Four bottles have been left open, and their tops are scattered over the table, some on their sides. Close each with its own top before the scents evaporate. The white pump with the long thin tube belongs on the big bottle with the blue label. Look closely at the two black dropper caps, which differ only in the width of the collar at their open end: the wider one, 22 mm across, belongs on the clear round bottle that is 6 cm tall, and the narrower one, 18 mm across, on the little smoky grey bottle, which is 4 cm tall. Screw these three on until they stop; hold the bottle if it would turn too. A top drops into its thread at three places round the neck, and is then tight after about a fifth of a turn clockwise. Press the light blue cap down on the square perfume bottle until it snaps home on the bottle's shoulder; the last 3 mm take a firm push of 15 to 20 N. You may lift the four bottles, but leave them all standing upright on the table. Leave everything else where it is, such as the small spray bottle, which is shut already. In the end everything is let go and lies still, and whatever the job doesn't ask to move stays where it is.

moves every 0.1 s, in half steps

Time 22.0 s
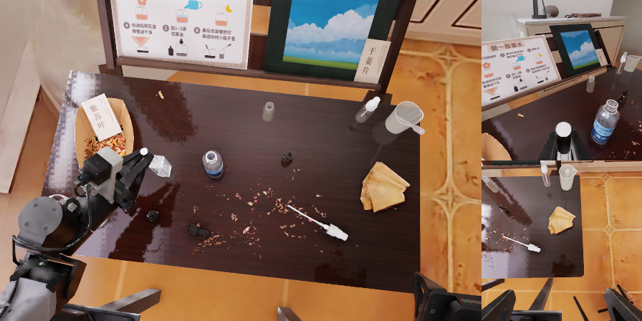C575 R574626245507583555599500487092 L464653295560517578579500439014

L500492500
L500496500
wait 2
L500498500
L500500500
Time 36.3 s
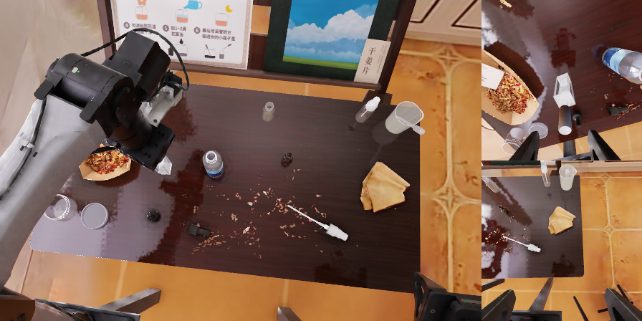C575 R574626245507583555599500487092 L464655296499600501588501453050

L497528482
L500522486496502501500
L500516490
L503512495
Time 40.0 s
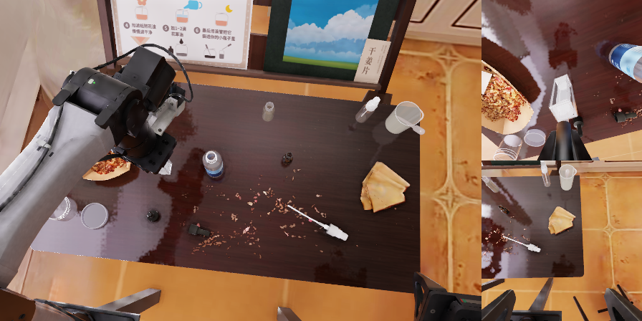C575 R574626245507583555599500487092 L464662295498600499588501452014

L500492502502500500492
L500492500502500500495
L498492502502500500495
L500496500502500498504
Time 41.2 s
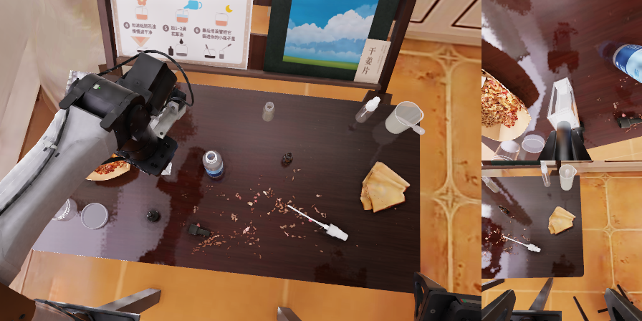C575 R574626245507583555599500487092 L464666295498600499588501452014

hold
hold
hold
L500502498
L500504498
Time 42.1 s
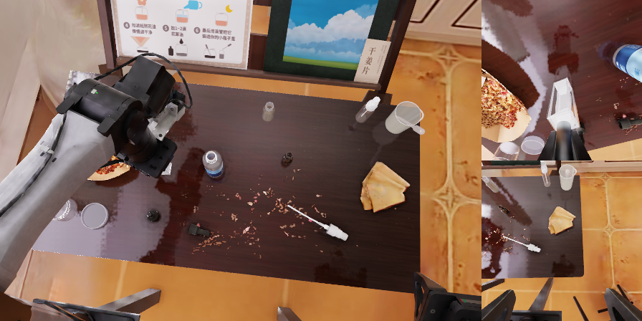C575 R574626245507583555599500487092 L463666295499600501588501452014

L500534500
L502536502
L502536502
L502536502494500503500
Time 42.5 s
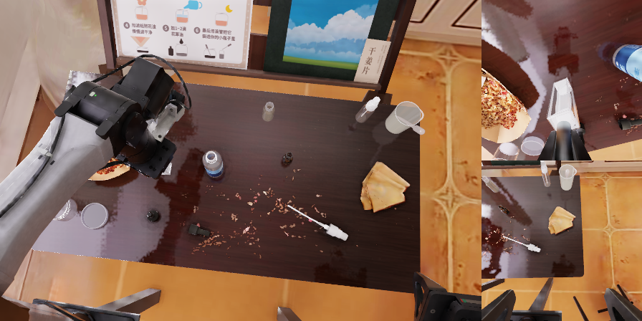C575 R574626245507583555599500487092 L463666294499600502588501452014

L502536502494500503500
L502536502494500503500
L500532502494500503500
L502530502494500503500
L502522502494500503500
L502514502494500503500
L502512502494500503500
L502508502494500503500
L503508504
L503508504
L503508506
L503510506
L503510504
L503508506
L503508504
L503510504
L503508504
L503508504
L503508506
L503508506
L503508504
L503510504
L503512504
L503518504
L503524506
L503530504
L500538502494500503500
L500542502494500503500
L500548502494500503500
L500548502494500503500
L502550502492500503500
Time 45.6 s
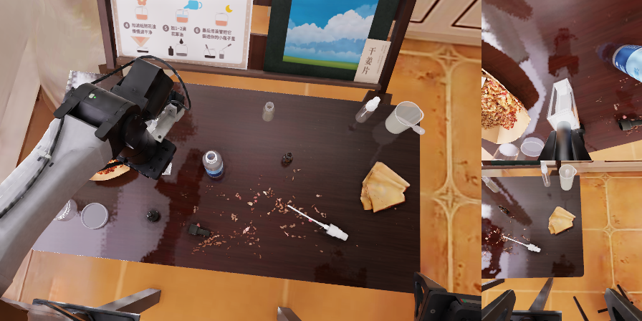C575 R574626245507583555599500487092 L463666294500600502588501452014

L500550502492500503500
L500550502492500503500
L502550502492500503500
L502550502492500503500
L500544502492500503500
L500540502492500503500
L502528502492500503500
L500514502492500503500
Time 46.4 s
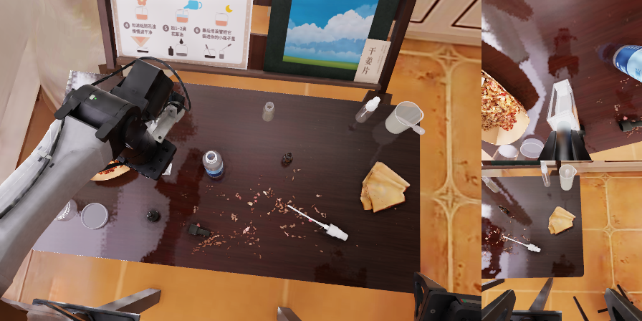C575 R574626245507583555599500487092 L463667294500600503588501452014

L500510502492500503500
L502504502492500503500
L503504506492500503500
L503506506492500503500
L503506504494500503500
L500506500494500503500
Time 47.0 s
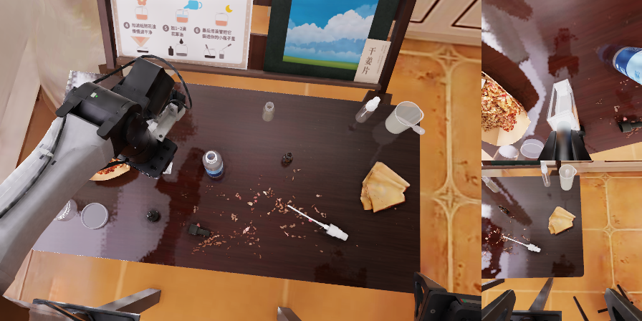C575 R574626245507583555599500487092 L464667295500600502588501452014

L500506500494500503500
L500506500494500503500
L500506500494500503500
L500506500494500503500
L500506500494500503500
L500506500
L500504498
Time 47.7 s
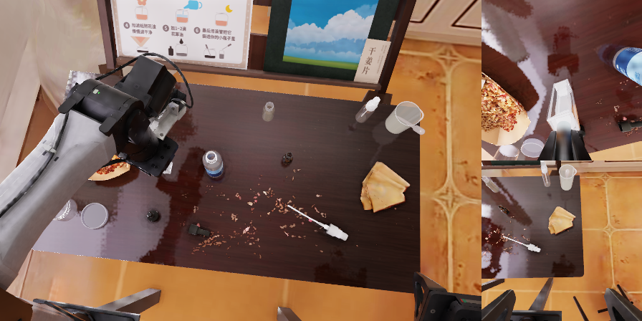C575 R574626245507583555599500487092 L464667295499600501588501452014

L500504498
L500504498
L500504498
L500504498498500500537
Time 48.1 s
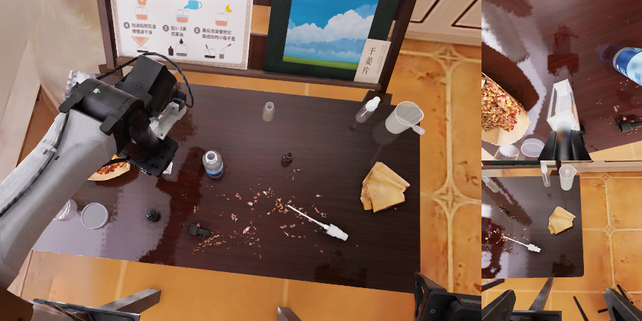C575 R574626245507583555599500487092 L464667295499600501588501452021

L500504498498500500537
L500502498498500500521
hold
L498496498
L498494498
R501506504501504504500 L498480498
R499510508501508508500 L497466496
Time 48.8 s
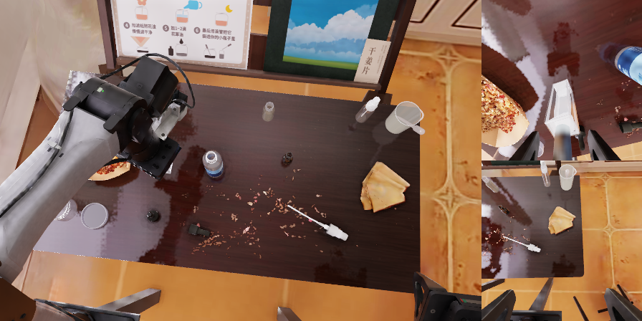C575 R574626245507583555599501486092 L464667295499600499588501452050

R495522509497518517500 L499438494501502494500
R493534509494528523500 L500416488500504488500
R497530507493524519500 L497426484498502488500
R497534509492530524500 L494428475505508479500
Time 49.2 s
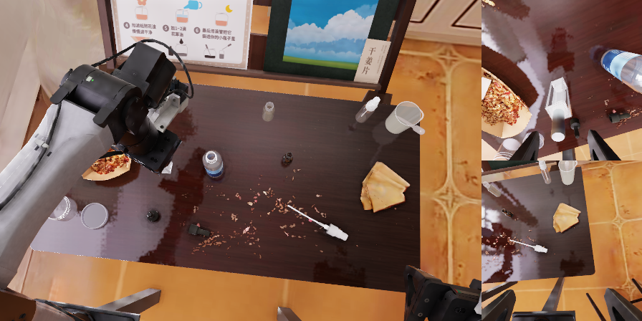C575 R572630247503585553597510477092 L466660296502600500587498451050

R498538512493534530500 L487428468510512472500
R492546515492538536500 L482426466518518463500
R491546518490542538500 L482432466525522457500
R489544518488544536500 L489442469531526454500
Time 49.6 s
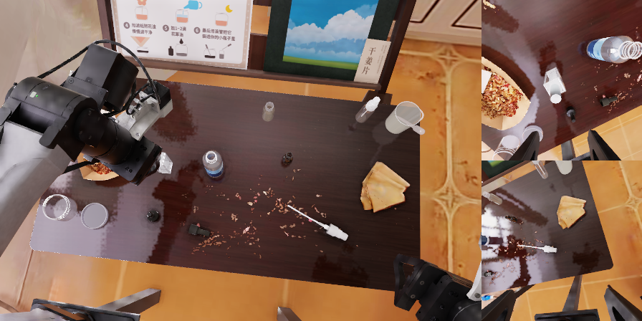C575 R569635249496587550589525462092 L462652290517599503583488446050

R489542518487546535500 L497446482537528453500
R490544516485548535500 L503442491543530454500
R492546515485548533500 L505438495549532455500
R491546518483548533460 L507436493552532459500
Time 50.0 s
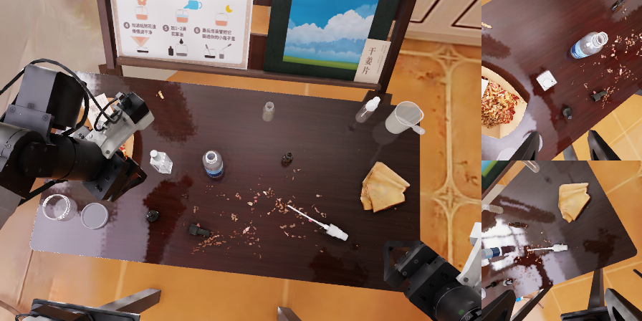C575 R566640251490588546574537444082 L459647286536592513574481436050

R491546518483548531460 L505434491557532462500
R491546518483548531479 L505434493559532466500
R490548516481548530500 L503434493562532468500
R488548516478548528500 L505438495560530472500
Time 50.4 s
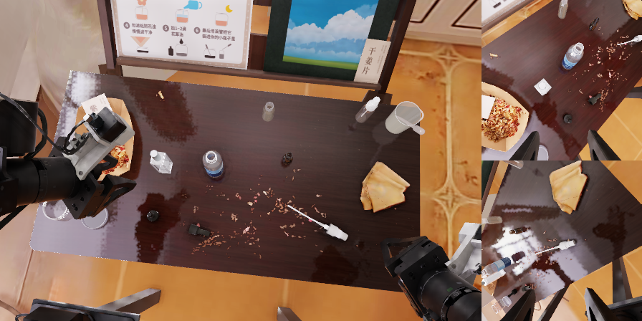C575 R563646254484590541554543428052 L458641283551582526564485424050

R488548516478550528500 L505442495561530474500
R488548516476550526500 L508462497551526479500
R488548516476552526500 L506480501544520483500
R488548516474550525500 L509490505535514488500
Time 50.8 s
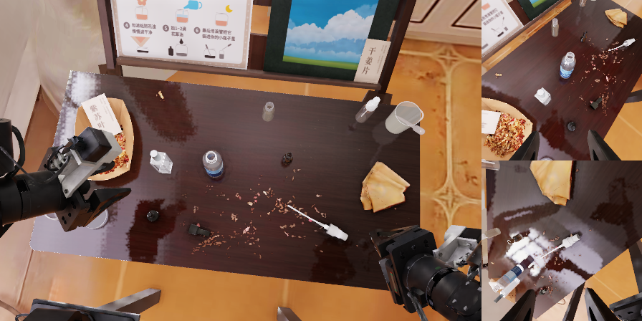C575 R560652257479591536531541414052 L457640281560573533556492417050

R488550514473550523500 L508490509529510491500
R488550514473550521500 L504484513523506494500
R486550512471550521500 L500482512520502497500
R488550512471552519500 L500480510518502497500
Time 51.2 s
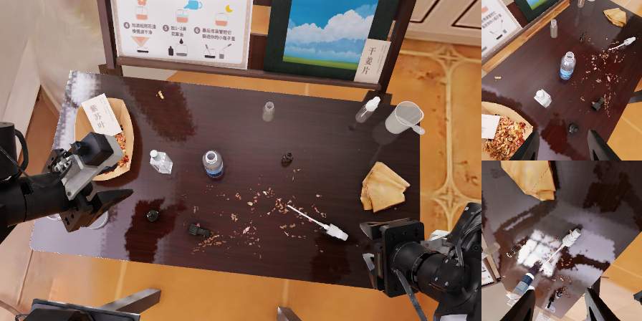C575 R557658260474592530507533406052 L458641281561572534554494416050

R487550510470552517500 L500482510516502497500
R486552510468552515500 L500482510516502497500
R485552509468552515500 L500482510516502497500
R485552509466552514500 L500482510516502497500
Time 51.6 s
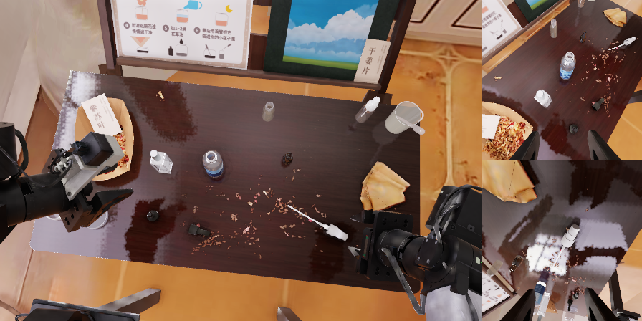C575 R554664262471592525483520404052 L458641281561572534554494416050

R485552507466552514500 L500482510516502497500
R487550506467548511500 L501482508516500497500
R488548502471542507500 L501484504512500496500
R491544497474534504500 L502488500508500497500
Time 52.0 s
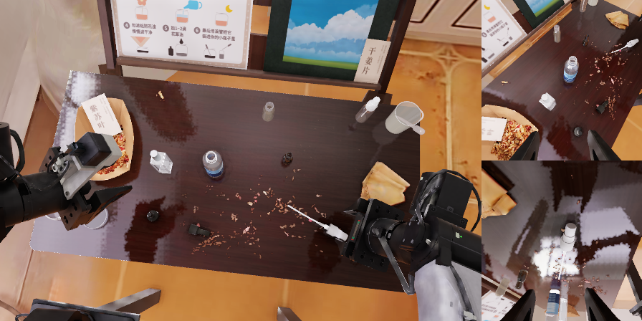C575 R552669265469593520463508407052 L457640282561570537554498416050

R495540493478524502500 L502494500
R500538490482518501500 L502496500
R500538488484512499500 L502496500
R498538486486510498500
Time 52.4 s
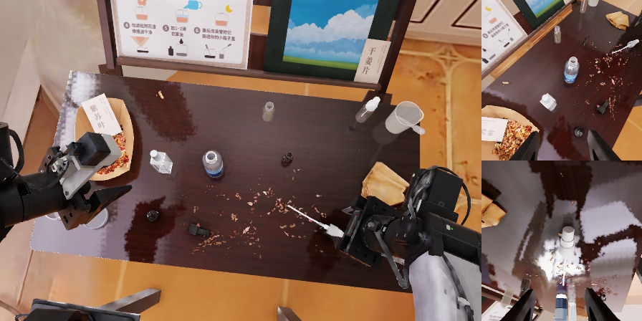C575 R551673266469593519455503411052 L457639282561570538554499416050

R498534486488508498500
R496530487490504500500
R494524487492502501500
R494520487492500501500
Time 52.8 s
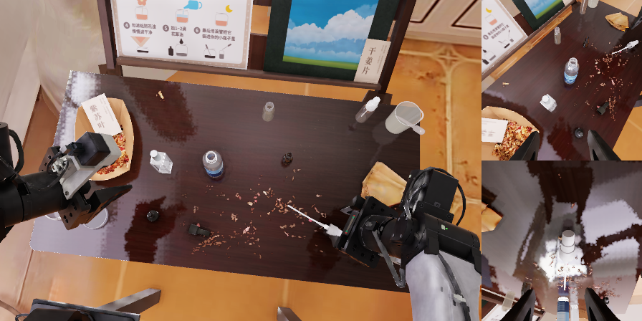C575 R551675266469593519454503411052 L458639283561569538554499416050

R493518485490500502500
R495516485490500502500
R495518485490500502500
R493518485490500502500
R493516485490500502500
R493516485490500502500
R493516483490500502500
R493516483490502502500
R493516483490500502500
R493516483490500502500
R493516483490500502500
R493516483490500502500
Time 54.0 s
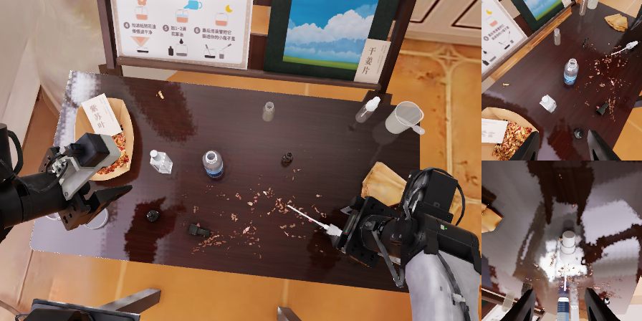C575 R551675266469593519454503411052 L458639282562569538554499416050

R493530483488502502500
R491542485488502504500
R492550491492504503500
R495544497
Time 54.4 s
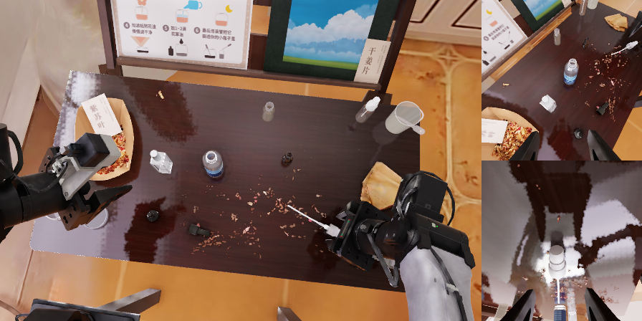C575 R550681264467593515453498412052 L458639282562569538554499416050

R498536502
R501522506
R501520504
R498520502
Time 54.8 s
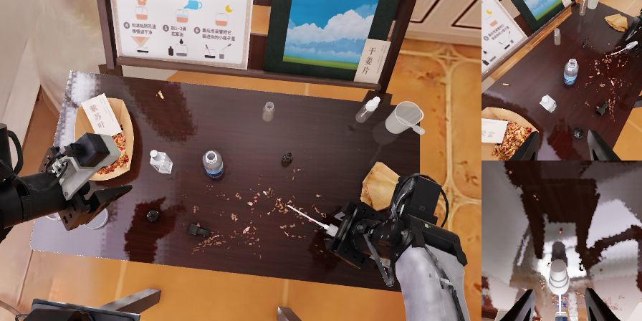C575 R550684264468593516453499412052 L458639282562569538554499416050

R498524498
R497524496
R498522498
R500514500
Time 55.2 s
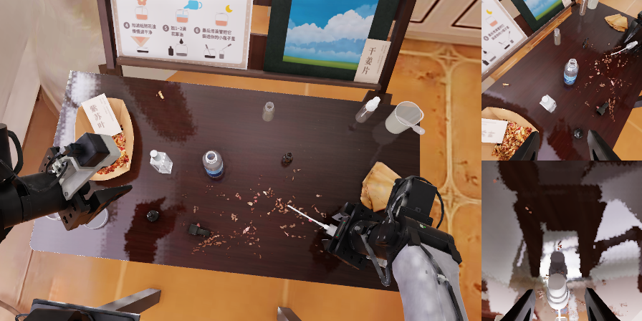C575 R550687264468593516453499412052 L458639282562569538554499416050

R502508502500500500500
R502504500
R500504498
R499504496
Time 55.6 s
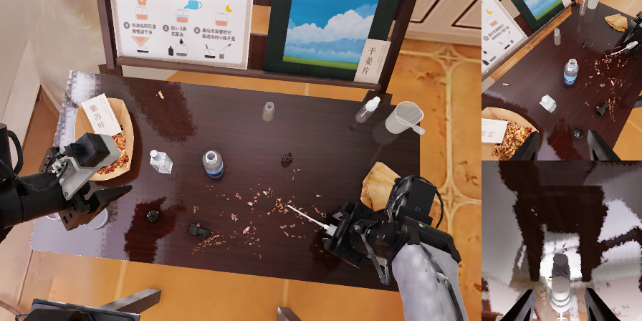C575 R550688265468593517453500412052 L458639282562569538554499416050

R499504496
R499504494
R497504496
R497504496
R497504494
R499504494
R499504494
R499504494
R497504494
R497504494
R499504494498500500494
R499504496498500500494
R499504496498500500488
R499502496498500500488
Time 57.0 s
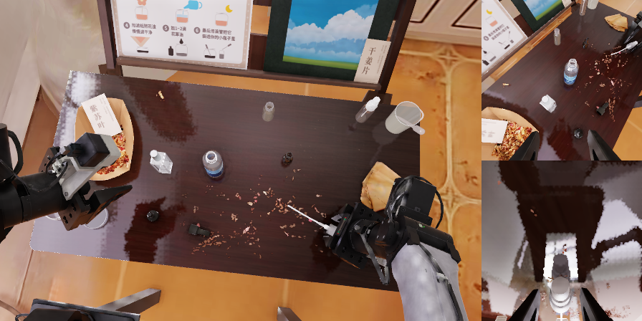C575 R550688265468593517453500412039 L458639282562569538554499416050

R499502496498500500488
R499502496498500500488
R499504496498500500488
R499502496498500500488
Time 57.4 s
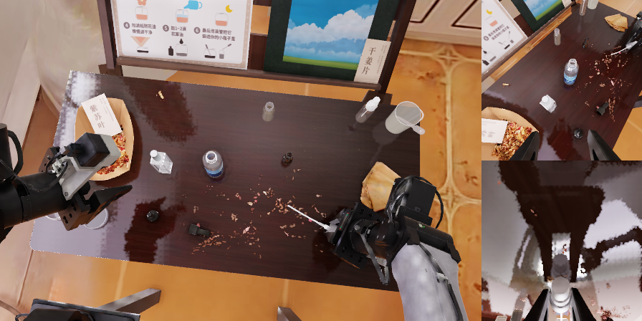C575 R550688265468593517453500412022 L458639282562569538554499416050

R499502496498500500488
R499502496498500500489
R499502496498500500494
R499502496498500500494
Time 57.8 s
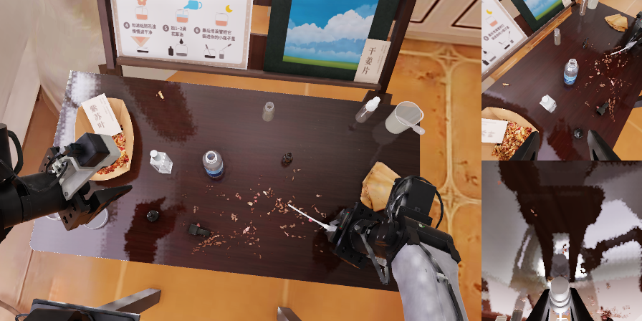C575 R550688265468593517453500412020 L458639282562569538554499416050

R499488496498500500494
R499474496498500500504
R492450499504492497500
R485424505510484496500
R478416516521472490500
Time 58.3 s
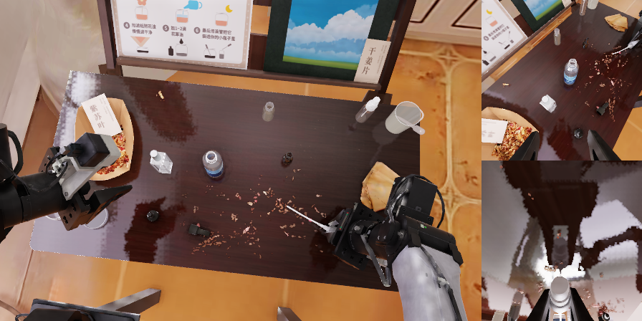C575 R549684265468593517455501411020 L458639282562569538554499416050

R471422521526464488500
R470440517526458484500
R476448516525456480500
R479448522531456477500
